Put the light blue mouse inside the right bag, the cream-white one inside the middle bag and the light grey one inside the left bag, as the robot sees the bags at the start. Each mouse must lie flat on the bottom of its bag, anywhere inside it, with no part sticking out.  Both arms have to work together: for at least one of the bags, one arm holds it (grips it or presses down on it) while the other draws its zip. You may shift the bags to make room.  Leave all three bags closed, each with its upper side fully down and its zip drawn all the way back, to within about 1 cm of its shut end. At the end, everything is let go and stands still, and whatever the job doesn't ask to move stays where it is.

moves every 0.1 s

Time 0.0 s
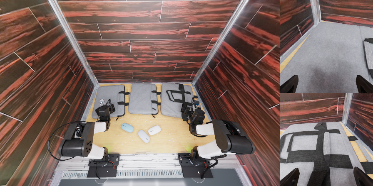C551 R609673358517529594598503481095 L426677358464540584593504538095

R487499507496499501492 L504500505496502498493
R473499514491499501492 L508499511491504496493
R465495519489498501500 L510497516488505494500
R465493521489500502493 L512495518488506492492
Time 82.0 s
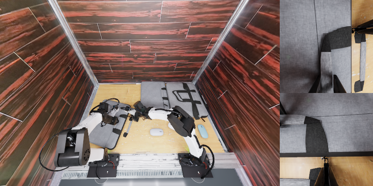C551 R480695340435575513527507596009 L454689325534592521590474466019

R516501531505500495492 L487507494499500507490
R515501528505500495492 L488507494499501507490
R514501527505500495492 L487507494499500507490
R513501527505500495492 L487507494499500507490
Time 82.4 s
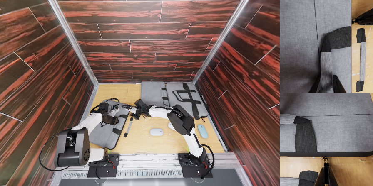C551 R481695344435575513526506596009 L454689325535592521590474465019

R513500527505499495492 L487507494499500507490
R513500526505499495492 L487507494499500508490
R512500524504499495492 L487506494499500507490
R510500521504500496492 L487506494499500507490
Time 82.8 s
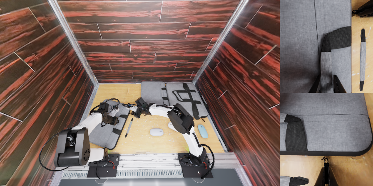C551 R483696347437576513526505597008 L454689325535592521590474464019

R508500517504500497492 L486506495499499507490
R506500514504499497492 L486506495499499507490
R506500514504499497492 L486506495499499507490
R506500514504499497492 L486506495499499507490
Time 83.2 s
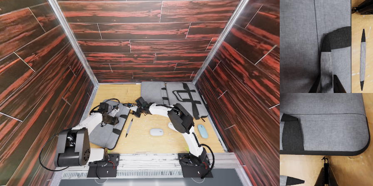C551 R484696349437577513525505597008 L454689325535592520590474464019

R505500512504500498492 L486506495499499507490
R503500509504500498492 L486506495499499507490
R501500505503500499492 L486506495499499507490
R500499504 L486506495499498507490
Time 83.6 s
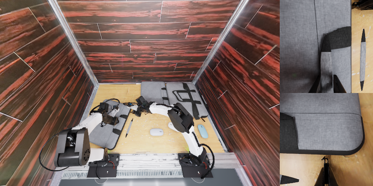C551 R485696350438577513525504597008 L454689325535592520589474464019

R500499504 L486506495499498507490
R500499503 L486506495499498507490
R500499503 L486506495499498508490
R499499503 L486506495499498508490
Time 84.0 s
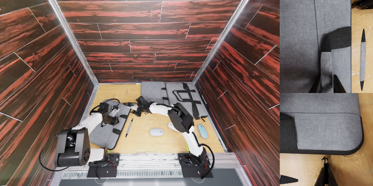C551 R485696350438578513525503597008 L455689325535592520589474464019

R499499502 L486506496499498507490
R499499502 L486506496499498507490
R499499501 L486506495499498508490
R499499501 L486506495499498508490
R498499501 L486506496499498507490
L486506496499498507490
L486506496499498508490
L486506495499498508490
L486506495499498507490
L486506495499498507490
R503499509501495500492 L486506496499498508490
